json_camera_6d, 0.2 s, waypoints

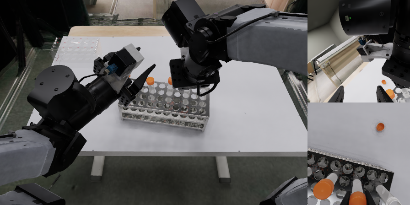R 89 -52 554, 0 19 98, 99 -11 2, 20. L -23 -89 457, 69 -63 35, 67 75 3, 45. Camera 549, 0 -59 -81
{"right": {"position": [0.089, -0.052, 0.554], "rotation": [-0.115, -0.976, 0.186, 0.993, -0.114, 0.019], "gripper": 0.020}, "left": {"position": [-0.023, -0.089, 0.457], "rotation": [0.279, -0.214, -0.936, 0.666, 0.745, 0.028], "gripper": 0.045}}

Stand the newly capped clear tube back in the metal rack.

{"right": {"position": [0.088, -0.054, 0.556], "rotation": [-0.112, -0.977, 0.181, 0.994, -0.109, 0.024], "gripper": 0.035}, "left": {"position": [-0.023, -0.089, 0.457], "rotation": [0.278, -0.214, -0.936, 0.666, 0.745, 0.028], "gripper": 0.045}}
